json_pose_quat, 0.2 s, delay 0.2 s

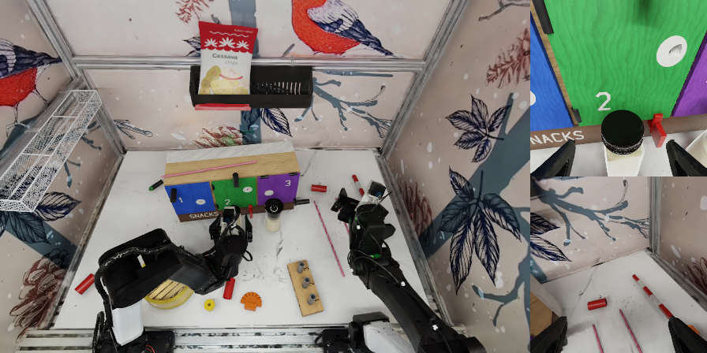R 348 -323 217, 94 -24 -24, -28 -94 -19, 90. L 342 56 107, 98 1 -18, 1 -100 0, 79. Camera -116 -31 883, 63 -2 -77, -1 -100 2
{"right": {"position": [0.348, -0.323, 0.217], "rotation": [0.015, 0.767, -0.172, 0.618], "gripper": 0.090}, "left": {"position": [0.342, 0.056, 0.107], "rotation": [0.005, -0.769, -0.003, -0.639], "gripper": 0.079}}

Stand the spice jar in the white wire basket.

{"left": {"position": [0.358, 0.055, 0.104], "rotation": [0.001, -0.769, 0.002, -0.640]}}
